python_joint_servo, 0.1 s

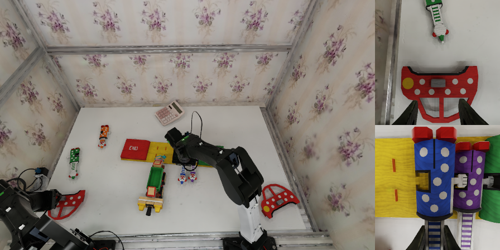R joints 38 115 83 -44 10 44, 354 -60 44, 30 1 -95, -12 -99 -5, 22. L joints 59 62 41 -51 23 52, 169 455 100, 50 3 -87, 4 -100 -1, 52. Camera -126 -59 878, 65 -2 -76, -2 -100 1
right.servo_j([0.670, 2.013, 1.441, -0.764, 0.175, 0.772])
right.gripper.move(0.022)
left.servo_j([1.022, 1.084, 0.724, -0.894, 0.409, 0.901])
left.gripper.move(0.052)

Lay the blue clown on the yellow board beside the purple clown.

right.servo_j([0.671, 2.038, 1.444, -0.765, 0.172, 0.771])
right.gripper.move(0.000)
